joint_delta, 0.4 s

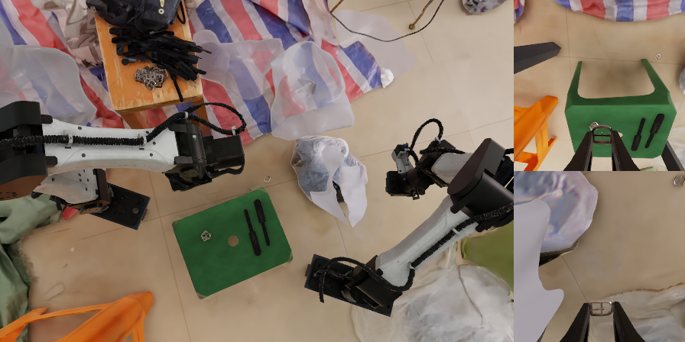R joints -19 139 63 -17 1 -37, 308 -418 216, -5 0 -100, 30 -95 -1, 22. L joints -59 85 47 -53 0 -98, 115 121 423, -2 2 -100, 63 -78 -3, 18. Camera -4 4 1239, 22 -2 -98, 32 -94 9

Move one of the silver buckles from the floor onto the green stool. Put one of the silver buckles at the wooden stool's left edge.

R559360391498482456478 L607462536436501520482
